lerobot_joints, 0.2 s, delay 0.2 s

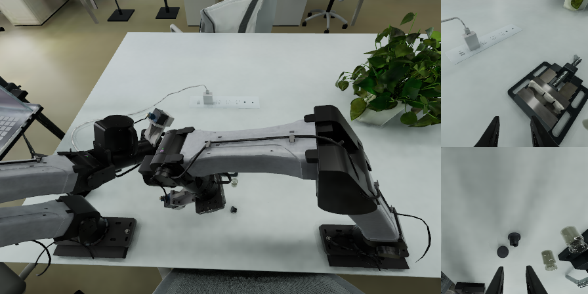R joints 80 132 112 -85 5 -20, 84 23 60, 4 -29 -96, 98 18 -1, 25. L joints -33 62 12 20 9 5, 246 156 98, 63 -61 -48, -69 -72 1, 36. Camera -83 5 563, 56 3 -83, 3 -100 -1
{"right_j1.pos": 79.7, "right_j2.pos": 132.4, "right_j3.pos": 111.6, "right_j4.pos": -85.4, "right_j5.pos": 5.5, "right_j6.pos": -20.1, "right_grip.pos": 27, "left_j1.pos": -33.3, "left_j2.pos": 61.6, "left_j3.pos": 12.4, "left_j4.pos": 20.2, "left_j5.pos": 9.5, "left_j6.pos": 4.7, "left_grip.pos": 38}

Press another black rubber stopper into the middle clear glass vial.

{"right_j1.pos": 79.8, "right_j2.pos": 132.2, "right_j3.pos": 110.9, "right_j4.pos": -85.8, "right_j5.pos": 5.9, "right_j6.pos": -19.4, "right_grip.pos": 27, "left_j1.pos": -33.4, "left_j2.pos": 61.7, "left_j3.pos": 12.3, "left_j4.pos": 19.7, "left_j5.pos": 9.3, "left_j6.pos": 4.7, "left_grip.pos": 39}
